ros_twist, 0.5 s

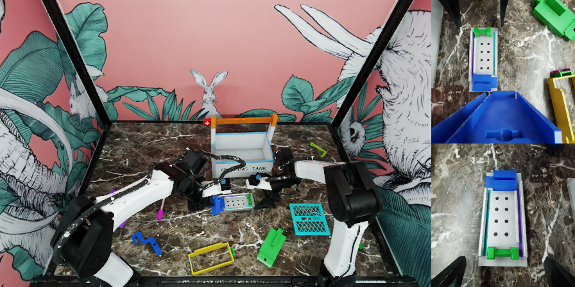R 313 -114 40, -8 70 -71, 99 12 0, 88. L 242 56 128, 6 -49 -87, -99 -12 -1, 7. Camera -136 48 887, 64 -1 -76, 0 -100 1

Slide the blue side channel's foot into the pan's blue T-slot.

right_twist: {linear: {x: -0.001, y: 0.024, z: -0.025}, angular: {x: 0.00, y: 0.00, z: 0.00}}
right_gripper: {position: 0.088}
left_twist: {linear: {x: 0.000, y: 0.000, z: 0.000}, angular: {x: 0.00, y: 0.00, z: 0.00}}
left_gripper: {position: 0.000}
